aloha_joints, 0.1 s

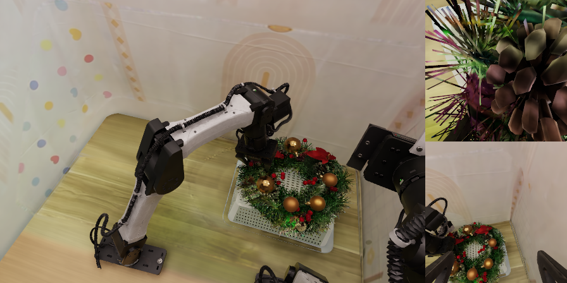R joints -16 60 122 -90 -1 0, 160 -271 490, 86 -21 -46, -24 -97 -1, 94. L joints -42 121 118 -82 12 -30, 292 -83 165, -7 -22 -97, -21 -95 23, 56. Camera -121 -42 801, 59 14 -80, 23 -97 0
[-0.738, 2.113, 2.060, -1.426, 0.211, -0.525, 0.60, -0.273, 1.049, 2.130, -1.562, -0.023, -0.005, 1.00]

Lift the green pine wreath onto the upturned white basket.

[-0.735, 2.100, 1.985, -1.366, 0.223, -0.514, 0.45, -0.273, 1.049, 2.130, -1.562, -0.023, -0.005, 1.00]
